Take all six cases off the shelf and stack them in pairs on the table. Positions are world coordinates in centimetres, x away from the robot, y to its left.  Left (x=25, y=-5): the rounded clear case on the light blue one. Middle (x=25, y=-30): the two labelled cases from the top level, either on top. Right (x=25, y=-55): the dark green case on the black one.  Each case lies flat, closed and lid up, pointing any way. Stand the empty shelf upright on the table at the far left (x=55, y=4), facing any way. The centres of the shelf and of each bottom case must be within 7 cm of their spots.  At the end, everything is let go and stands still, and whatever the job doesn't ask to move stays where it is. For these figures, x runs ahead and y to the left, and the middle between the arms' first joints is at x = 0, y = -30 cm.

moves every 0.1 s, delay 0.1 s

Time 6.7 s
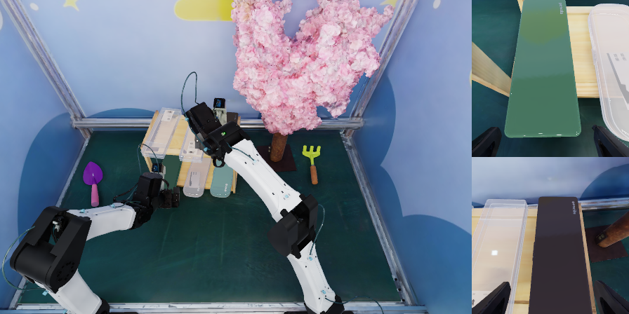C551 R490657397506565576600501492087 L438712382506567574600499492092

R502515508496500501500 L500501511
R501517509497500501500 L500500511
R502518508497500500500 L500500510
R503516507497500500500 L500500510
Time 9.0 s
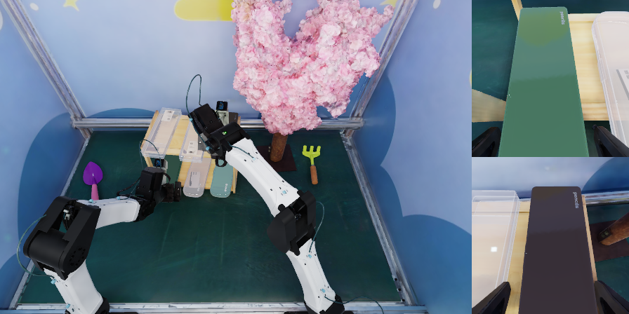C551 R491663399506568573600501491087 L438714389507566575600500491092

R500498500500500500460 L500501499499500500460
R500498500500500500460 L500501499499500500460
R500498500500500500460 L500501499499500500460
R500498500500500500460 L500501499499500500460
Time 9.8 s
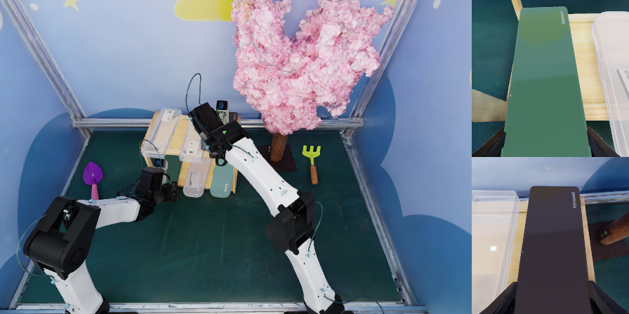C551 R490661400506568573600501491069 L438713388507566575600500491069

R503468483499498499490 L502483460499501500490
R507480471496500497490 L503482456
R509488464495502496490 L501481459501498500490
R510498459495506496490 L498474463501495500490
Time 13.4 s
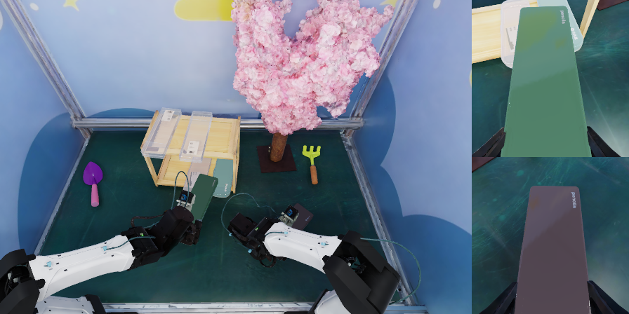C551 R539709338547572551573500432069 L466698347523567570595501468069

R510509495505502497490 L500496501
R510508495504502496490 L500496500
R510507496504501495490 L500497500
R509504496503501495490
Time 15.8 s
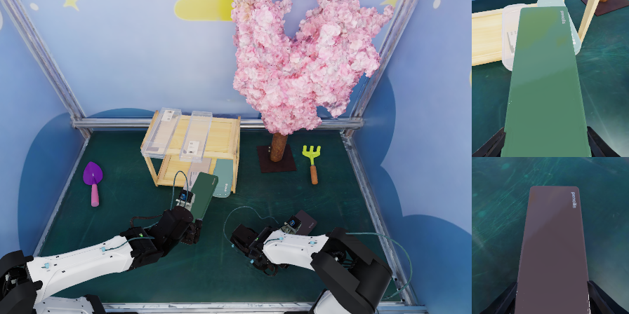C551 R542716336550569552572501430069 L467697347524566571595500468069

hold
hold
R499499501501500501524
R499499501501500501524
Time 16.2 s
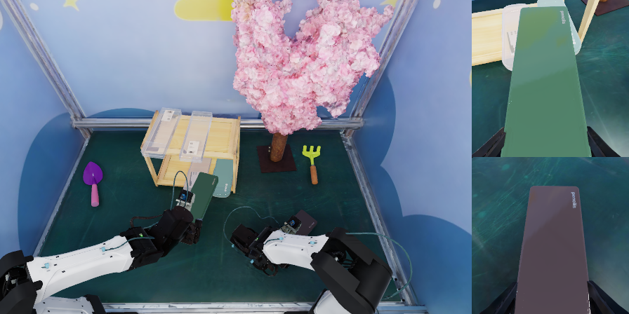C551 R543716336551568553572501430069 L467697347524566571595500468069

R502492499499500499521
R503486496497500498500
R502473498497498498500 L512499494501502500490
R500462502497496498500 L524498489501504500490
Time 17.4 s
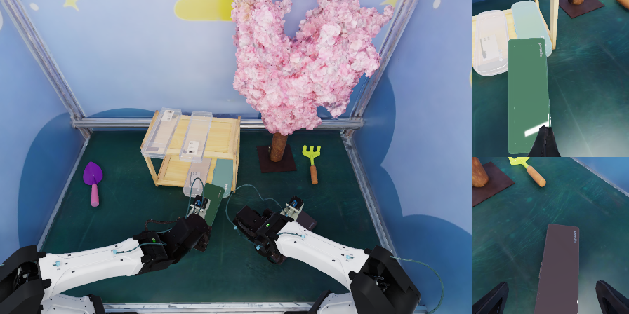C551 R543696340548566558578498438091 L478696342531565570592499460000

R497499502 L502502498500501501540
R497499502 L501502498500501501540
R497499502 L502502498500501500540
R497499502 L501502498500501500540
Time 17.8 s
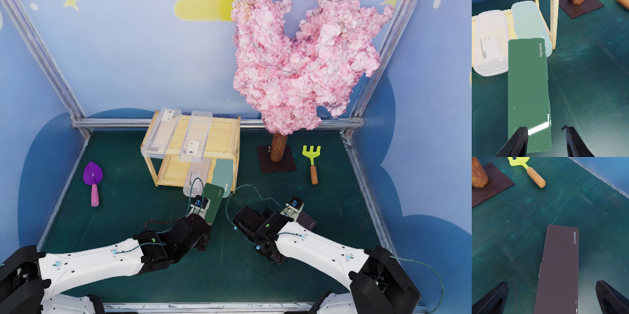C551 R543695340548566558578497438091 L478696342531565570592499460043

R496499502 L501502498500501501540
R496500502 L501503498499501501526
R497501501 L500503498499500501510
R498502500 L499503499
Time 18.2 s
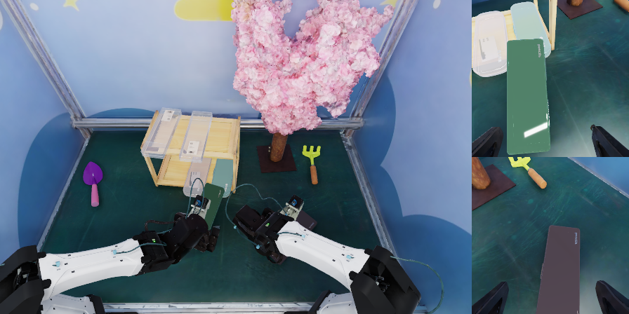C551 R542695341548566558578498438091 L478695342532564570592499460090

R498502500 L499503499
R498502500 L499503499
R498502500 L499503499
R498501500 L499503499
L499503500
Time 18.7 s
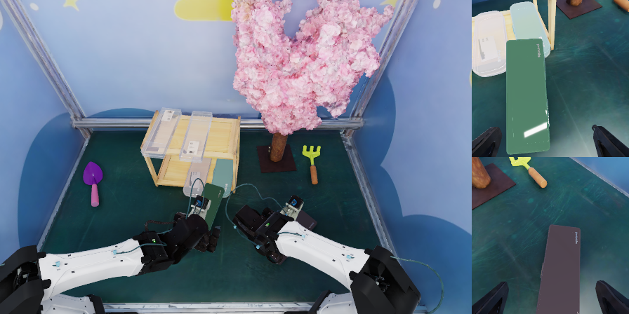C551 R542695341547566558578498438091 L479695342532564570591499460091

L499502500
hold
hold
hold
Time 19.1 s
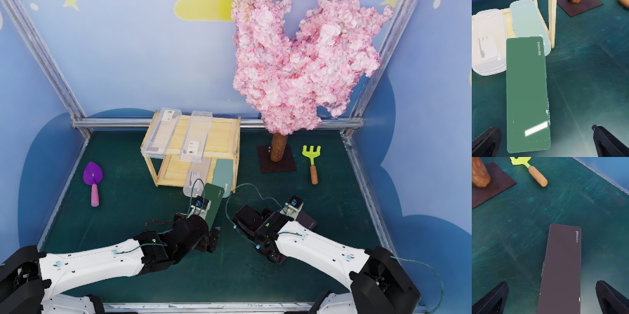C551 R542695341547567558578499438091 L478696342531565569591499460091

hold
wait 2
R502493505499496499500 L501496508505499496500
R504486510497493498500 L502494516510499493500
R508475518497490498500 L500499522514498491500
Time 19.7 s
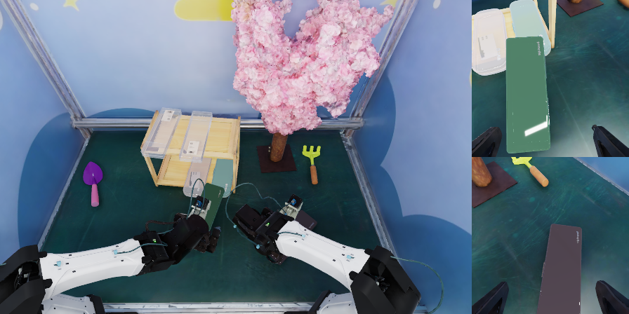C551 R542695341546567558579497439091 L479696342532564570592498460091

R510466522498488499500 L495505526515497491500
R512462524499486500500 L493511527515497493500
R512462525499485500500 L494511527514497493500
R512464526500484500500 L496510522512498495500
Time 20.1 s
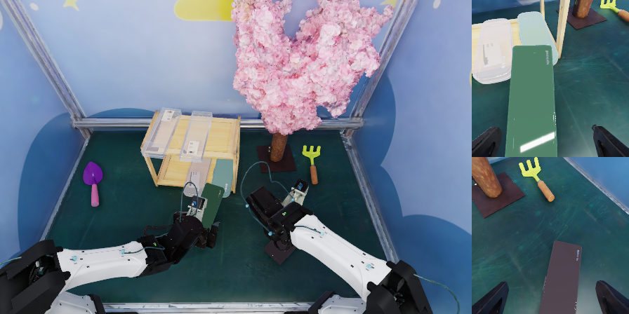C551 R546685348542568560584497446091 L477701349533555577593496463091

R510464526500483500500 L497510518510499496500
R505474519500485500500 L499503512508500497500
R505472520502485501500 L498503509506500498500
R506473521502486502500 L497504506504500499500
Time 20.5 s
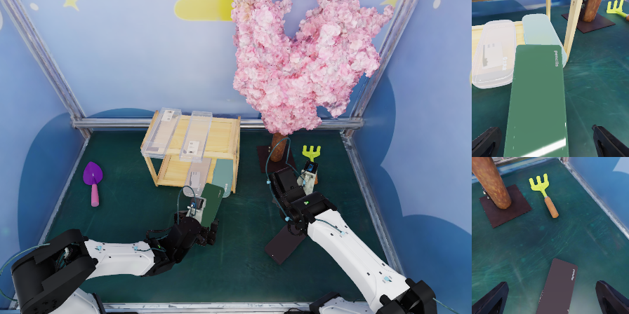C551 R551676355535569564589496455091 L477706353533549580593496464091

R507472521503488502500 L495507505
R506472520505489502500 L494510503
R505478517505490502500 L494509503
R506482515505492502500 L495508502
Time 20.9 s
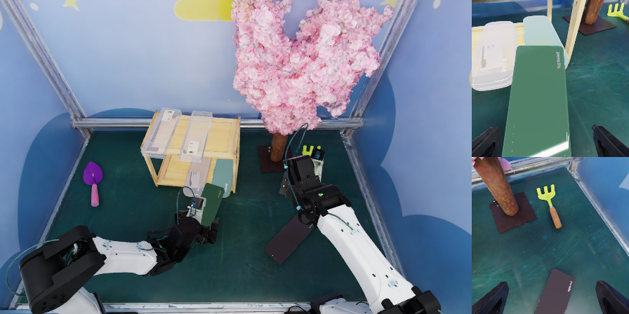C551 R555669360529569566593496463091 L477708355533548581594496465091

R504483513505493502500 L495506501
R503484512505495502500 L496507501
R503484511505497502500 L497507501
R503486510505498502500 L496508501
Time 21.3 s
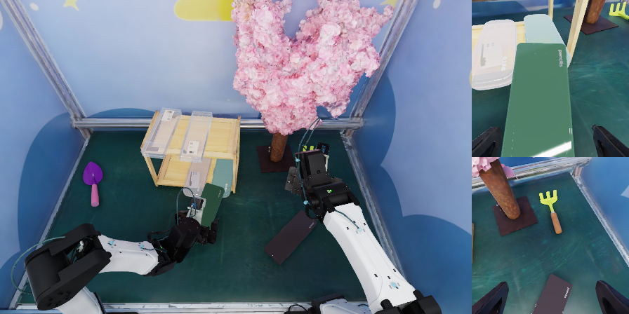C551 R558666363526569568594497467091 L476709355533547582594495465091

R504489509505499502500 L496509501
R504491507505500502500 L496509502
R503492507504501502500 L496510501501501502500
R501492506504500501500 L496511500500501502500
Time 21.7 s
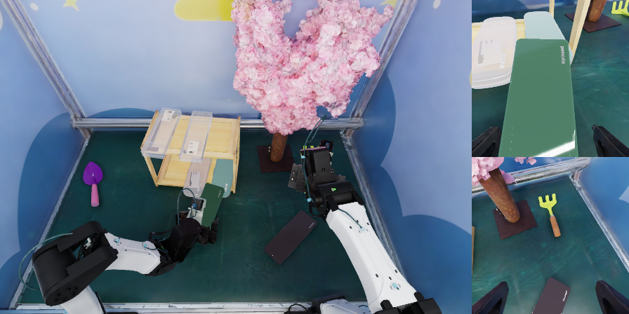C551 R560665364526568569594498467091 L476711356532547582594496466091

R500492506504500501500 L496508499
R500493505504500501500 L496505499
R500493505504500501500 L496502499
R500493505504500501500 L496502499
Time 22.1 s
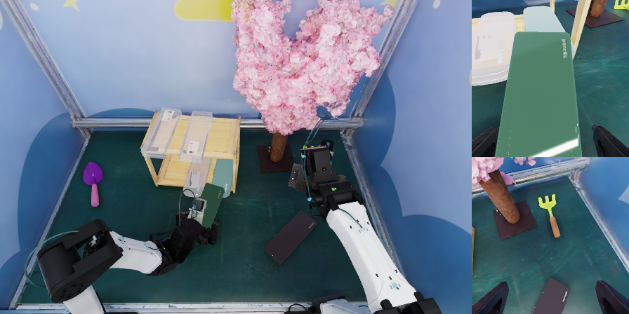C551 R560664364526568569594498467091 L476713356531548582594496466091

R500494505504500501500 L496502499
R499495504503500501500 L497502499
R499496502
R499498501
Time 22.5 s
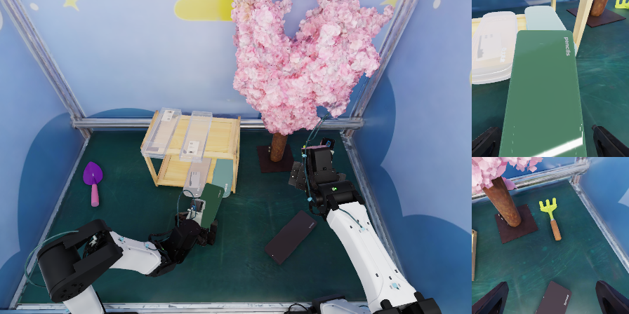C551 R560663365526566571594499467091 L475714356531548582594497466091

hold
hold
hold
L499501499500500501460
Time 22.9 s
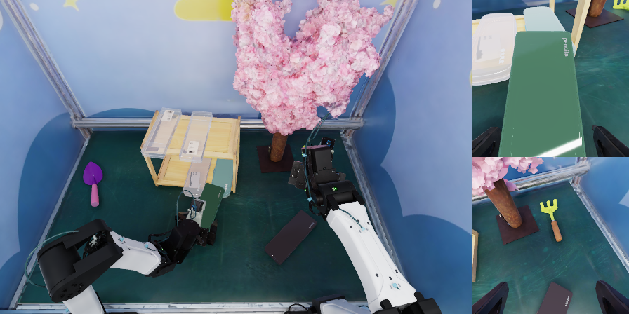C551 R560663365525566571594500467091 L475713356532548582594497465091

L499501500500500501460
L500501500500500501460
L500501500500500500460
L500501500500500500460
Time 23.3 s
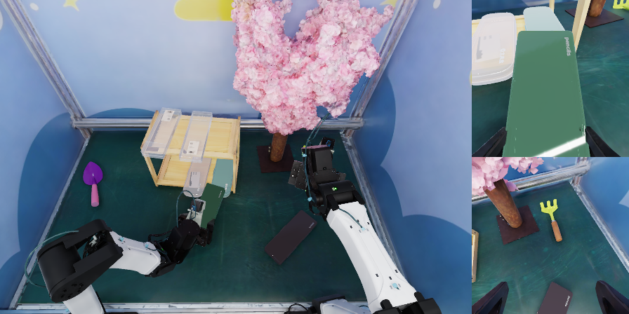C551 R560663365525566571594500467091 L475713356532548582594497465069

L500501500500500500460
L500494495497501503490
L501487491494501506490
L514482487493504506490
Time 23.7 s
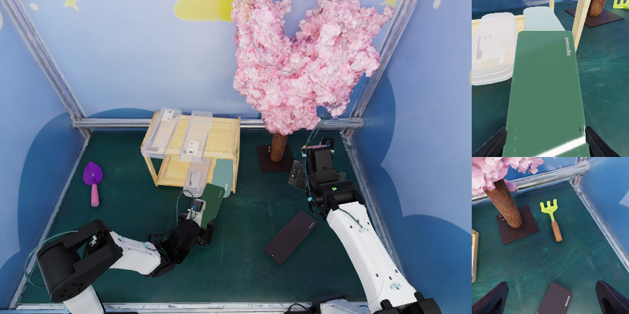C551 R560663365525566571594500467091 L475713356532549581594498465069

L526478485494506504490
L539477486496507501490
L542477487497507498490
L543478490497506497490
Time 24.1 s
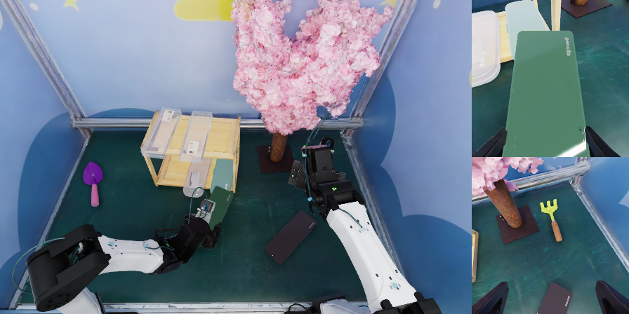C551 R560663365525566571594500467091 L483710351534555576591503458069

L543483490497506498490
L544489490496506499490
L545492489495506500490
L546492490496506500490
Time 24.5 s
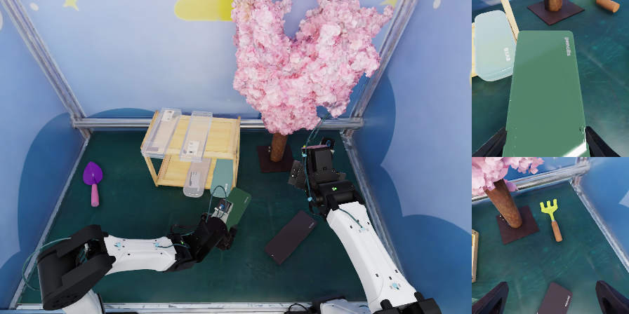C551 R560663365525566571594500467091 L496706348540558572587502450069

L546491490496506499490
L546491490496506499490
L546491489496506500490
L546491489496506500490
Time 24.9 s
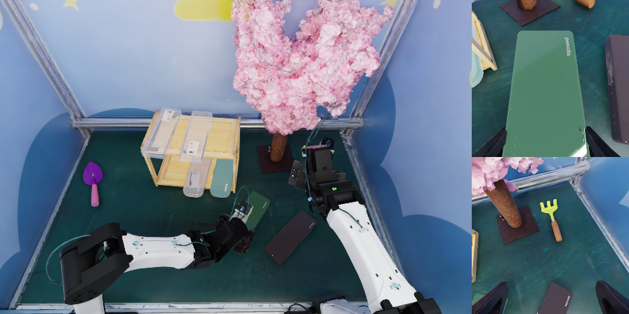C551 R560663365525566571594500467091 L510706346544561566582502443069

L546491489496506500490
L545492488495507501490
L545494488495507501490
L542495488496506501490
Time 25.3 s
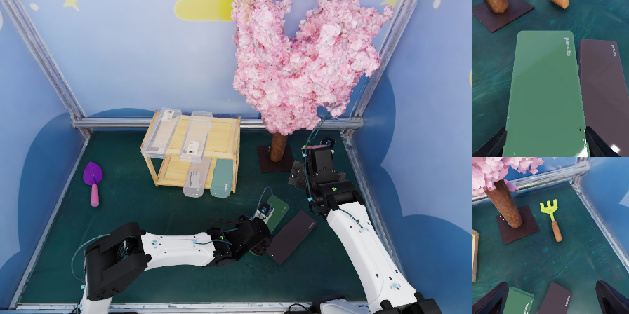C551 R560663365525566571594500467091 L525706343547564560578502437069

L539496488496506501490
L533497489497505501490
L530496491497505500490
L525496493498504500490
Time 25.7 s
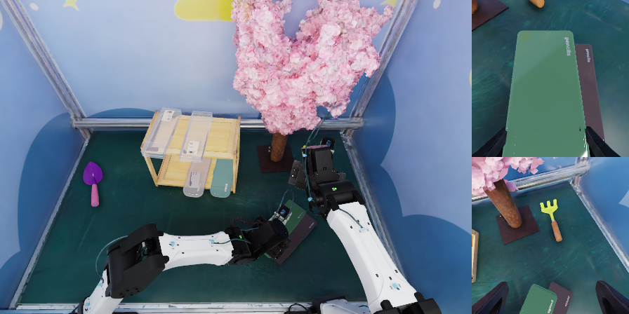C551 R560663365525566571594500467091 L536708340549567555574501432069

L523497494499504499490
L519497494499503499490
L517497494499503499490
L515496495
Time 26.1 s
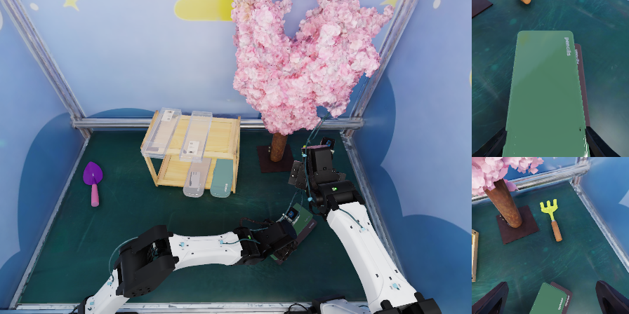C551 R560663365525566571594500467091 L541710339550569552571501430069

L514495496500502497490
L513495497501501497490
L512496497501501497490
L511499496501501497490
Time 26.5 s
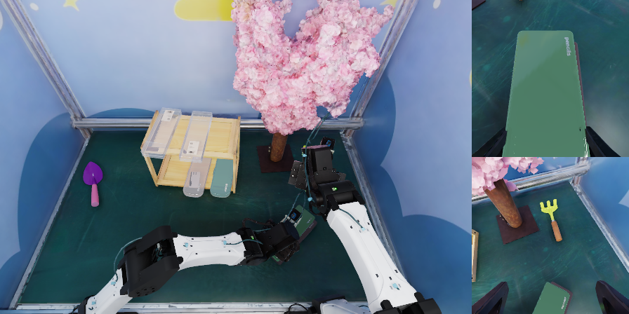C551 R560663365525566571594500467091 L543712339550570551571501429069

L509501496
L507500496
L506500496
L506500496
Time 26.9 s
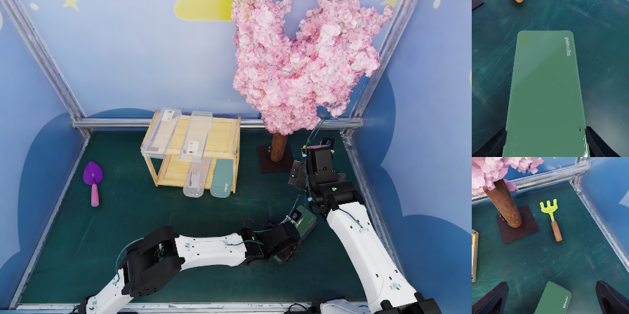C551 R560663365525566571594500467091 L544712339551569551571500429069

L506500496
L506500496
L505500496
L503500497
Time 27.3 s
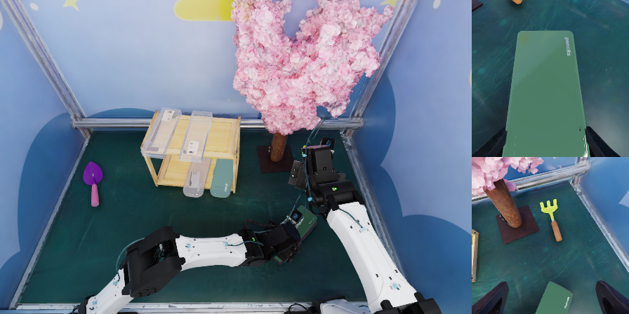C551 R560663365525566571594500467091 L545712339552568551570500429069

L502501498
hold
hold
hold
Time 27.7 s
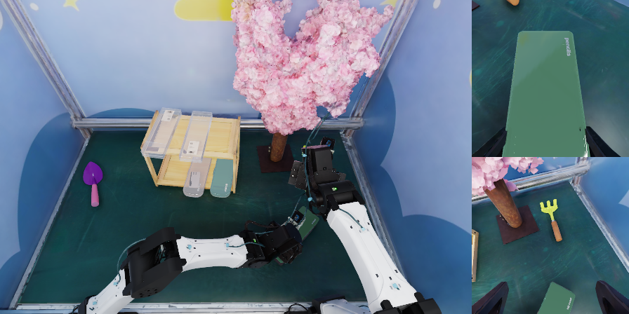C551 R560663365525566571594500467091 L546712338553568551570499428069

hold
hold
L499500501500500501524
L498500500500500501524
L496494500499499502521
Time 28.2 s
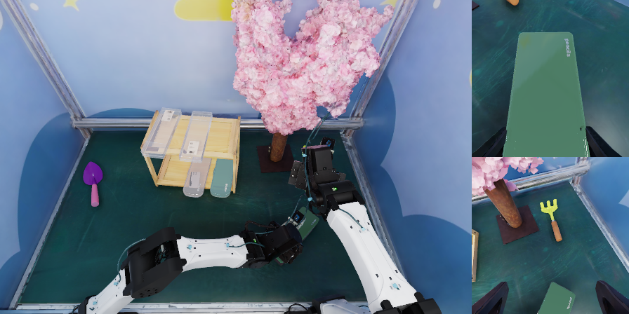C551 R560663365525566571594500467091 L546712338553568551570499428081

L494485500
L489470499500497501500
L485456498501495499500
L485451499502494498500
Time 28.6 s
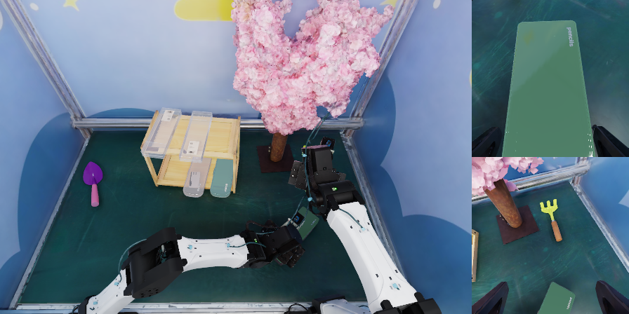C551 R560663365525566571594500467091 L544714337549571550570502429091

L481439502503493495500
L475436506504491494500
L467438508504490494500
L471452506503492496500
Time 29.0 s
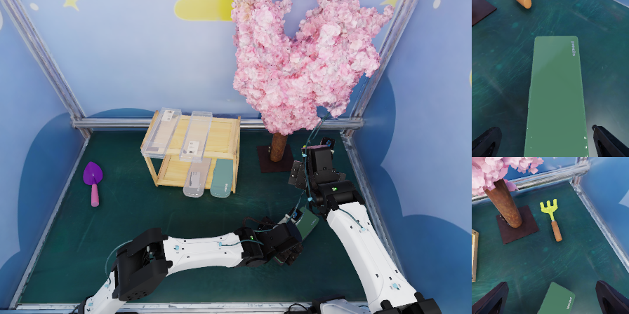C551 R560663365525566571594500467091 L540702336547570554573503432091

L468460512503492497500
L465464519502491499500
L458463524502490500500
L464463521502491499500
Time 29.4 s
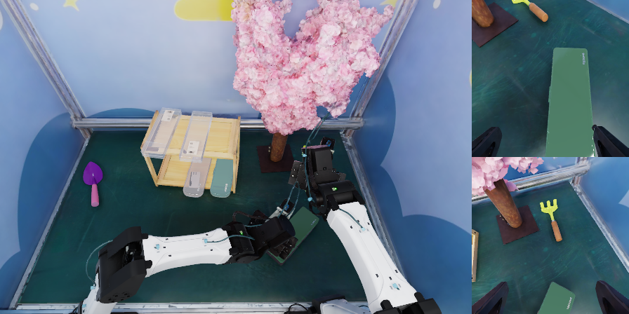C551 R560663365525566571594500467091 L533693339545568558577503436091

L465460521502492498500
L465461520502492498500
L461460523502492499500
L466463520502493498500
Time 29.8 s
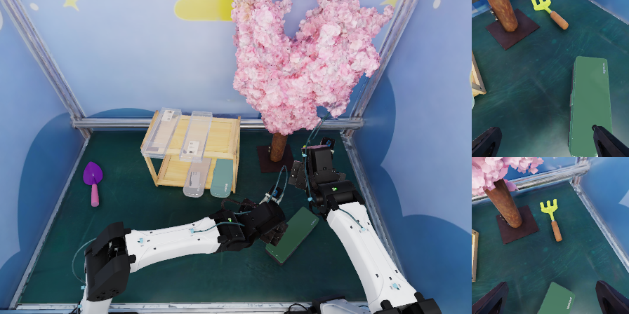C551 R560663365525566571594500467091 L525686345540568561581504442091

L467460521503493498500
L468457521503492498500
L466453524503492498500
L470454521504493497500
